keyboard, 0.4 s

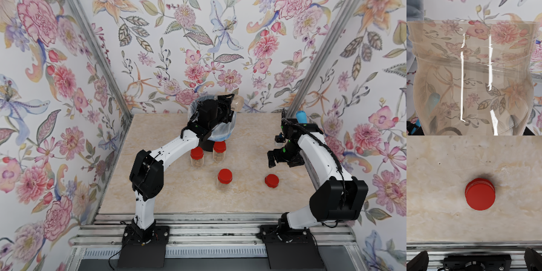R 354 695 390, 0 100 0, 100 0 2, 94. L 130 507 608, 64 2 77, -12 -98 13, 72. Camera 872, 0 77 63, 100 0 0

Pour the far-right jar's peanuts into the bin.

L> d2 f1 s5 i1 q1 j3 x19
